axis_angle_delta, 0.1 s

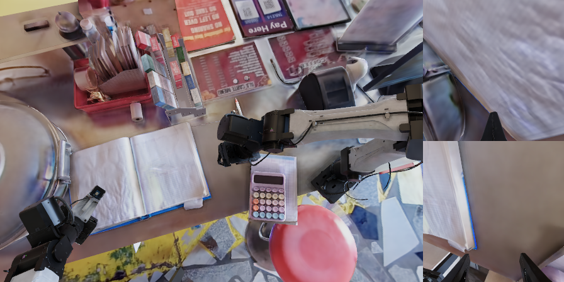R 247 -128 219, 14 36 -92, -36 -85 -39, 59. L 394 313 202, 44 0 -90, -86 -27 -42, 0. Camera 154 4 910, 24 -18 -95, -62 -79 -1

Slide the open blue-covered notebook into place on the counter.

right position: -0.6 -0.5 0.3; rotation: -0.99 0.16 0.00 0.8; gripper: 6.0
left position: 4.1 2.7 0.4; rotation: 0.68 -0.46 -0.57 12.1
